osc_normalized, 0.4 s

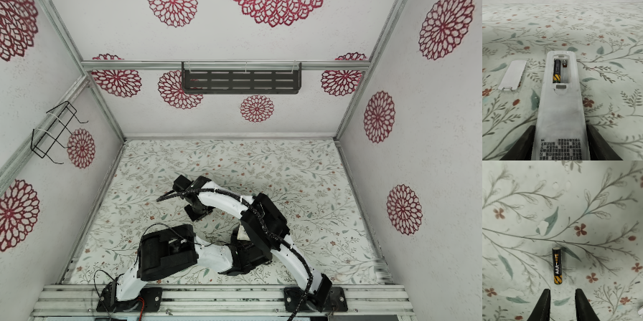R 292 100 38, 14 12 -98, 60 -80 -1, 25. L 245 -81 14, 90 -9 -44, -9 -100 1, 49. Camera -127 -62 887, 64 0 -77, 0 -100 0

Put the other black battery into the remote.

[0.001, -0.001, -0.004, 0.001, 0.001, -0.002, 0.44, 0.000, 0.000, 0.000, 0.000, 0.000, 0.000, 0.87]
